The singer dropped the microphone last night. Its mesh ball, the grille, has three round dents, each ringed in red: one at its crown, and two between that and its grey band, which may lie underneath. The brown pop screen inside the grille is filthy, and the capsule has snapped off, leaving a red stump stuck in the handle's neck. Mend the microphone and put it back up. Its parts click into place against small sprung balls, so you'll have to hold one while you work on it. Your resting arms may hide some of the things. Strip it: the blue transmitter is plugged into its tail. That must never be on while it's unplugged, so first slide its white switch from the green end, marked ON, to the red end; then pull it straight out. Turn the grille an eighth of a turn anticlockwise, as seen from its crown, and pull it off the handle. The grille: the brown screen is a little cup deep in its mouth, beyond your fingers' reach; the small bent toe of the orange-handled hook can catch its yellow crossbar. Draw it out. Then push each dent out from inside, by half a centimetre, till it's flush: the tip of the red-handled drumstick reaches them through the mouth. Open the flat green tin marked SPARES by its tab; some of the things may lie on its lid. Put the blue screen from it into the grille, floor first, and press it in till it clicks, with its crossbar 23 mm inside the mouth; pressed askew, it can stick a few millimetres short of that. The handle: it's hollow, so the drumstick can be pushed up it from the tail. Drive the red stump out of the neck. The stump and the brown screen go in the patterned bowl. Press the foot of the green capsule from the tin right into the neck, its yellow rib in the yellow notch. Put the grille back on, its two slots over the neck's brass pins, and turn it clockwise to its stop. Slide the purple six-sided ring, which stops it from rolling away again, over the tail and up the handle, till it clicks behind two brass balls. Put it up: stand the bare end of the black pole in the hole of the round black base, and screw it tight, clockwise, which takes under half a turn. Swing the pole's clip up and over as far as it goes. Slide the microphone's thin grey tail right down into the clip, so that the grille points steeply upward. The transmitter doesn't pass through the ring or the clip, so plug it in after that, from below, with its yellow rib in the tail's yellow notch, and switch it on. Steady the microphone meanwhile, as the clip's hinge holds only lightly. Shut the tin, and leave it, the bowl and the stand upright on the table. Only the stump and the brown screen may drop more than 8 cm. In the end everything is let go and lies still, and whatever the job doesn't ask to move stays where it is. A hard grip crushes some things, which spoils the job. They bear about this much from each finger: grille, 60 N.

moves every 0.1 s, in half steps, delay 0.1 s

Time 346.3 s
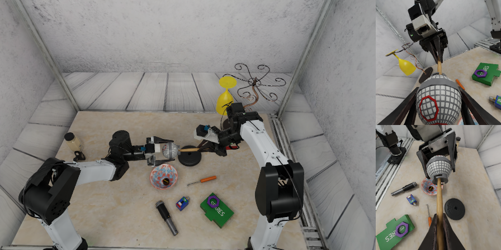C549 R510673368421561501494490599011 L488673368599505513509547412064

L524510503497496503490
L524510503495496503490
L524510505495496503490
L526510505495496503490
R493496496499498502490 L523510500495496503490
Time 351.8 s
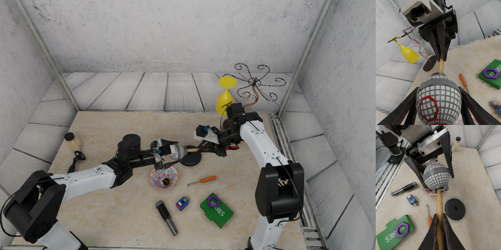C549 R510673368421561501494490599011 L493674367590522536523546414064

R472482490500492513490 L523484480507512496490
R472482490500492513490 L520484481506512495490
R472482490500492513490 L520484481506512495490
R472482490500492513490 L520484481506512495490
R472482490500492513490 L520484481507512496490
R474482490500492513490 L520484483506510495490
R474482490500492513490 L520484483506510495490
R483488493500494508490 L506486485505508497490
R492492498500498506490 L495488490505506497490
R499496502499500502490 L484488491505506497490
R507500506501502498490 L473490492505504497490
R507500506 L464492494
R507502506 L457494496502498499490
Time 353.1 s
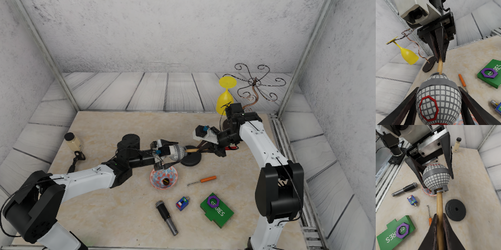C549 R510673368421561501493491599011 L492674366592521534521547414064

R508502509 L451500502
R510502509 L448504508499492502490
R510502509 L448506508499492504490
R510502509 L448508508499492504490
R510502509 L445510503497494503490
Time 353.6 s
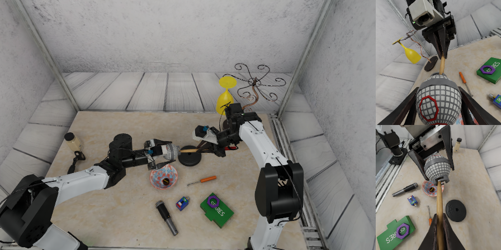C549 R509673367421561500493491599011 L486672367592519535522548415064

R510502509 L442516500494494505490
R508502507 L455518497494496505490
R507502506 L457516496494496505490
R507504504 L460516494494498505490
R505504504 L456518495494496505490
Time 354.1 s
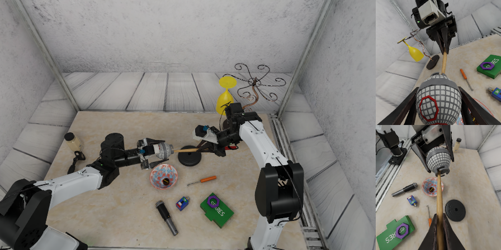C549 R509673368421561501493490599011 L480672367591519536523549416064

R504504501 L463516498494496505490
L468518495494496505490
L468518495494496505490
L464518496494496505490
L463516498493494502490
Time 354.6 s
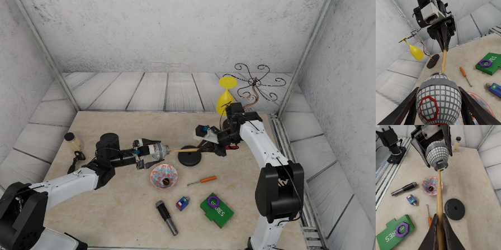C549 R510673368421562501494490599011 L476672367591519536522549416064

L465516498493494502490
L472518496493496502490
L478516498495496503490
L480514496495496503490
L482514499494496505490
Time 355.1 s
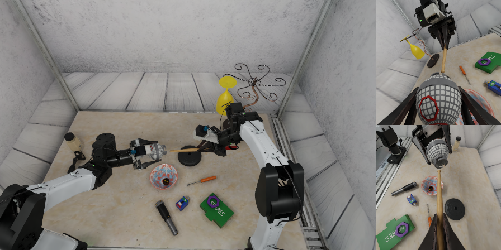C549 R510673368421562502494490599011 L473672367591519536523549416064

L482514499494494505490
L481514501494494505490
L484512499495494503490
L489512501495496503490
L496510501
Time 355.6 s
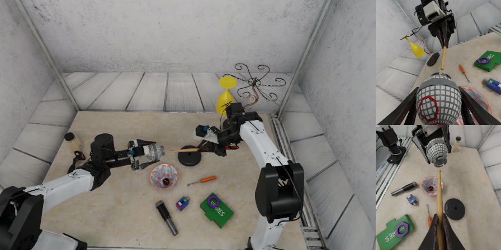C549 R510673368421562502494490599011 L471673366591521536523548415064

L498504501
hold
hold
hold
hold
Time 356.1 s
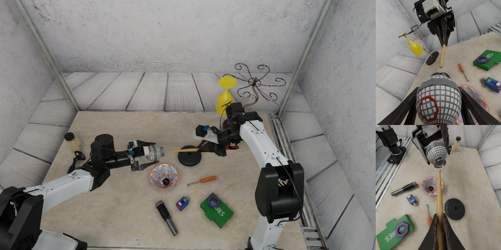C549 R510673368421562502494490599011 L471674366590522537523547415064

R520524502498512501490
R540546506498526501490
R541546504498526501490
R542540512504530501490
R544536519508534502490
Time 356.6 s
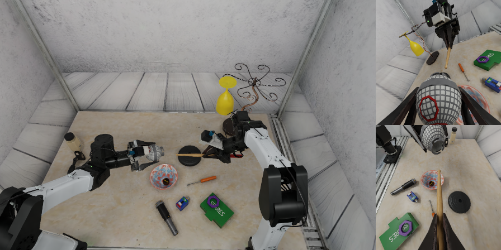C549 R516681367422562506505496600011 L471674366590522537523547415064

R539532516506530502490
R546538520506534500490
R547542526508536500490
R540536520506530500490
R545538524506532500490
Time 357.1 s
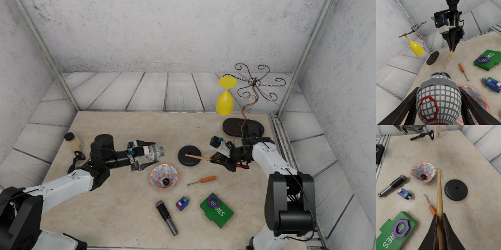C549 R525691367425562521526499597011 L471674366590522537523547415064

R550540527509536498490
R544536519507532498490
R548538520507534498490
R550538527509536498490
R545534524509530498490
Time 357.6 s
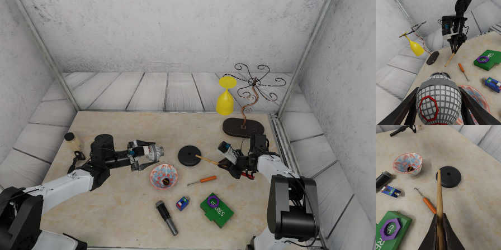C549 R534702368431563535545501589011 L471674366590522537523547415064

R551538523507534498490
R555540527509536498490
R548538522507532498490
R548542522505532497490
R545542526505532497490
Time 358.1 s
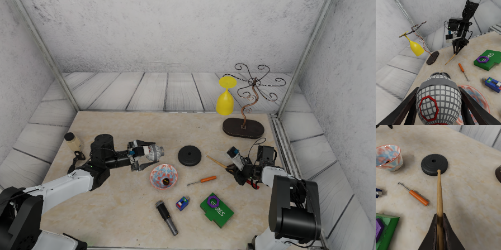C549 R543710369440563548563502577011 L471674366590522537523547415064

R542546521504530499490
R531546515504522499490
R520536518507512498490
R511530518507506496490
R509526513507504496490
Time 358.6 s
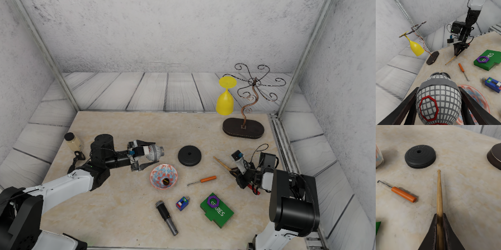C549 R549719371446564555573503568011 L471674366590522537523547415064

R508524509507502496490
R507518506505502497490
R505518506
R503518505
R501524502
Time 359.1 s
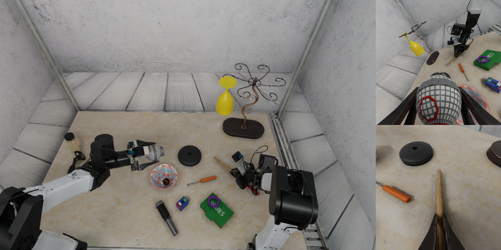C549 R549722372447563557574501567011 L471674366590522537523547415064

R501524502
R501516502
R501510502
R501506502
R502508501
